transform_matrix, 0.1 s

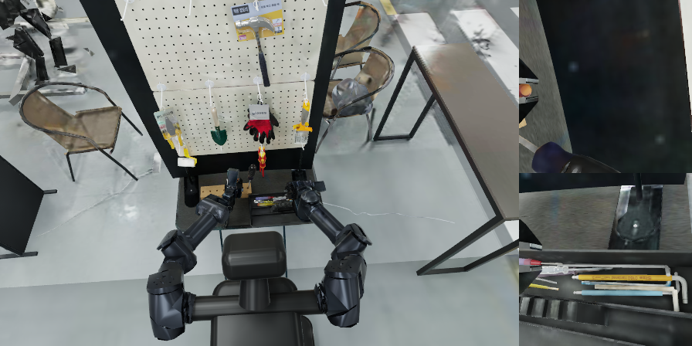R 586 -173 115, 39 21 -89, -91 -5 -41, 14. L 660 69 134, 83 -18 -53, -24 -97 -5, 12. Camera -159 -25 1448, 55 -1 -84, -6 -100 -3
right matrix: 0.128 -0.911 0.391 0.586 -0.976 -0.045 0.215 -0.173 -0.178 -0.409 -0.895 0.115; gripper: 0.014
left matrix: 0.503 -0.243 0.829 0.660 -0.169 -0.969 -0.182 0.069 0.847 -0.049 -0.529 0.134; gripper: 0.012

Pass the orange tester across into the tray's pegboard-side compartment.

right matrix: 0.125 -0.901 0.416 0.578 -0.956 0.004 0.295 -0.154 -0.267 -0.434 -0.860 0.127; gripper: 0.036
left matrix: 0.504 -0.243 0.829 0.657 -0.166 -0.969 -0.184 0.067 0.848 -0.045 -0.529 0.167; gripper: 0.000
